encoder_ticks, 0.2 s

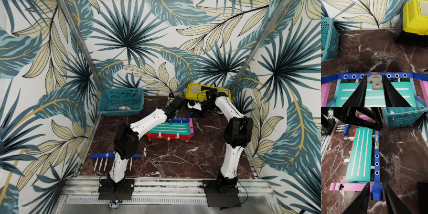R joints 3 120 108 -72 -44 -82, 416 -161 163, 2 70 -72, 100 -4 -2, 33. L joints -45 116 106 -44 -28 -33, 426 -8 194, 69 -3 -72, -5 -100 0, 34. Camera -114 68 893, 63 -1 -78, 0 -100 2
2083,3415,3273,1229,1550,1115,33,1535,3372,3254,1552,1728,1670,34

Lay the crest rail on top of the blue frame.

2056,3420,3328,1156,1547,1078,34,1511,3341,3260,1501,1720,1650,34
